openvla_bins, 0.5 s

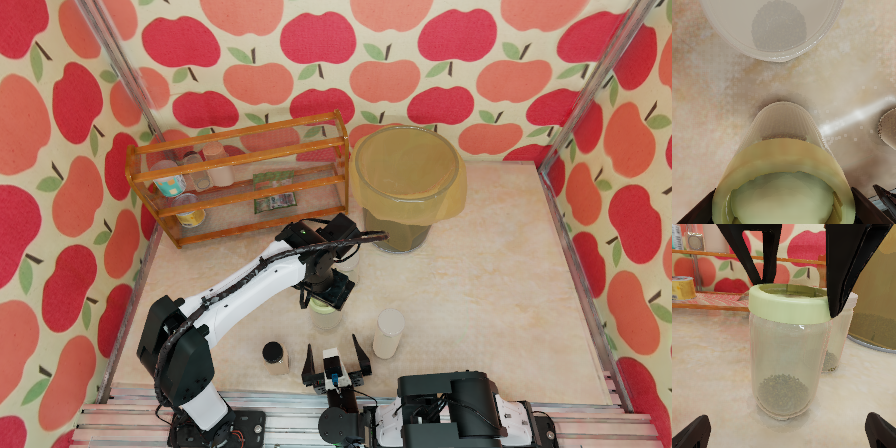R -8 266 836, -18 -79 58, 98 -21 1, 96. L -25 151 839, 9 47 88, 87 40 -30, 78. Camera 919, -2 -57 -82

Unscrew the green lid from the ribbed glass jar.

128 129 140 126 125 132 255 129 128 129 128 129 128 162
